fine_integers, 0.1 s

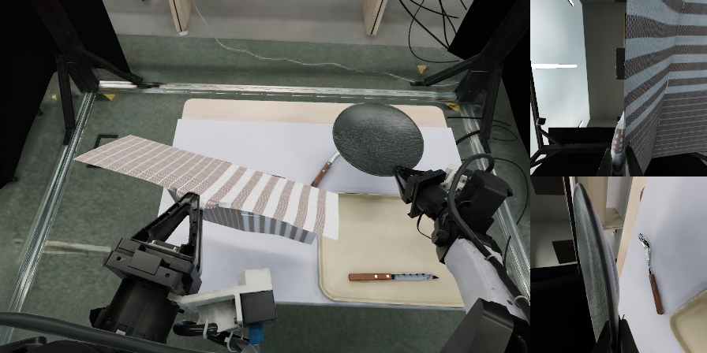R 437 -302 155, 84 37 -39, -36 -15 -92, 6. L 200 63 469, 96 -26 -4, -3 2 -100, 9. Camera 58 -16 798, 48 1 -88, 4 -100 1
43725,-30205,15513,-17122,11272,-7343,630,19968,6250,46921,-10818,14408,-13709,934

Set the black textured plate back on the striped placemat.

43731,-30212,15517,-17127,11268,-7346,0,19604,6411,46785,-10875,14804,-13657,0
